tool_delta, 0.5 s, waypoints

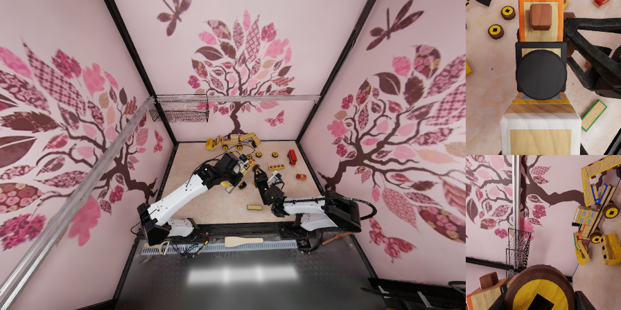R 140 633 419, -23 -9 97, 13 98 13, 51. L 35 602 368, 49 74 46, 68 1 -73, 31. Camera 871, 0 77 64, 100 0 0

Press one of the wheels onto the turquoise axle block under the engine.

R500500500500500500513 L500499500500500500469
